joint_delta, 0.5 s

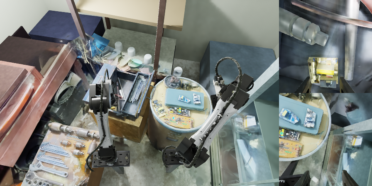R joints -44 70 91 -84 -8 -47, 191 -352 437, 42 -21 -89, 3 -97 24, 48. L joints 4 131 75 -32 -1 4, 388 228 51, 4 2 -100, 0 -100 -2, 43. Camera -184 31 1135, 53 0 -85, -3 -100 -1

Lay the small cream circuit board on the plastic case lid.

R500500500500500500501 L507534500544511505501
